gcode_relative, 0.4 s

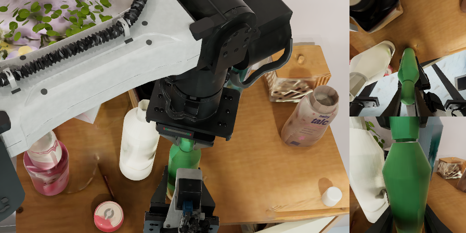R 314 43 64, 97 25 -3, 25 -97 -1, 43. L 317 46 170, 0 -2 -100, 7 -100 2, 20. Camera -9 13 759, 51 9 -85, 29 -95 8

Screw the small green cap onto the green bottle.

T1 G91 G1 X0.0 Y0.0 Z0.0 A-0.1 B0.0 C0.0 S27.4
T2 G91 G1 X0.2 Y1.0 Z-0.2 A-0.6 B-0.2 C-28.0 S4.9
